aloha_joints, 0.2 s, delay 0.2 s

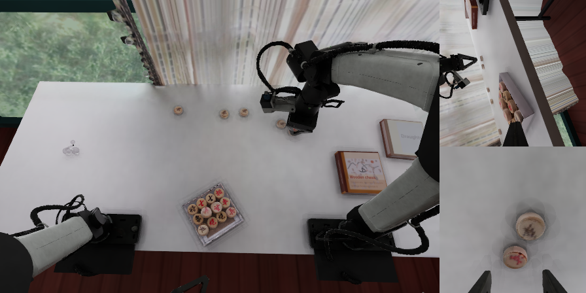R joints 21 102 66 -54 0 -52, 288 -200 40, 0 0 -100, 96 -29 0, 47. L joints -142 108 56 -57 -61 -21, -104 42 65, 67 -59 -46, -34 31 -89, 0. Camera -38 2 614, 41 2 -91, 2 -100 -1
[-2.476, 1.889, 0.972, -0.989, -1.059, -0.369, 0.00, 0.363, 1.778, 1.153, -0.945, -0.003, -0.916, 0.50]

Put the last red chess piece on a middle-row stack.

[-2.476, 1.889, 0.972, -0.989, -1.059, -0.369, 0.00, 0.360, 1.795, 1.130, -0.913, 0.002, -0.911, 0.50]
